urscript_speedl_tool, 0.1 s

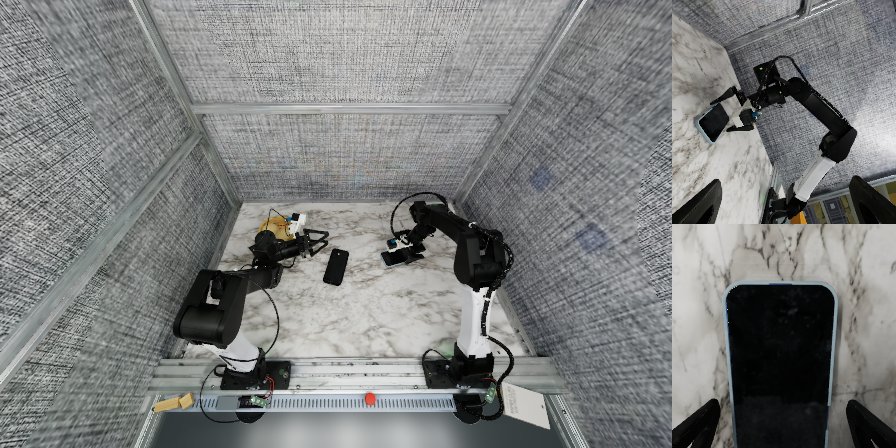R 278 768 481, -28 96 -6, -29 -3 96, 93. L -38 575 411, 95 -5 30, 5 -95 -32, 93. Camera 795, 0 77 64, 100 0 0

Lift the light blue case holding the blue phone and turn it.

speedl(in_tool([0.001, -0.002, 0.009, 0.05, -0.01, 0.01]), a=5) # right
rq_move(0) # right
speedl(in_tool([0.000, 0.000, 0.000, 0.00, 0.00, 0.00]), a=5) # left
rq_move(0) # left
